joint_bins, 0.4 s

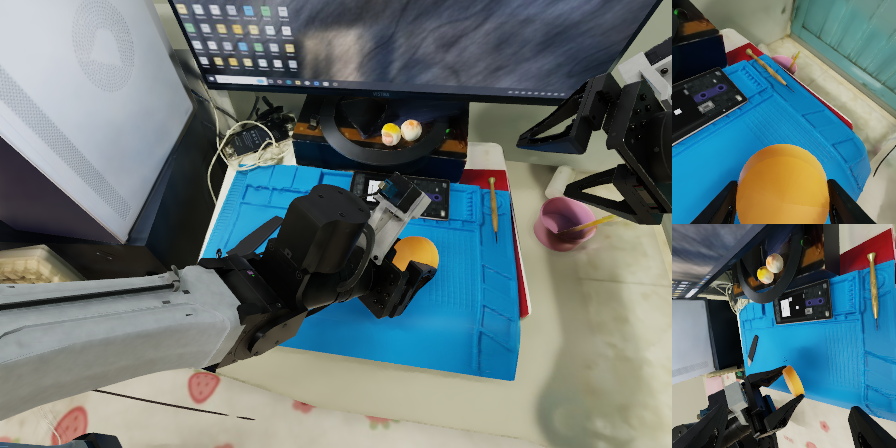R joints -8 78 76 -63 -37 19, 312 -194 232, 42 54 -73, -18 -74 -65, 86. L joints -44 89 37 18 10 -6, 276 -64 91, 46 -70 -55, -75 -63 18, 62. Camera 39 -3 542, 53 7 -84, 6 -100 -4

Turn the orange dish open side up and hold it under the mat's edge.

138 109 72 205 96 195 231 145 116 85 213 146 108 57
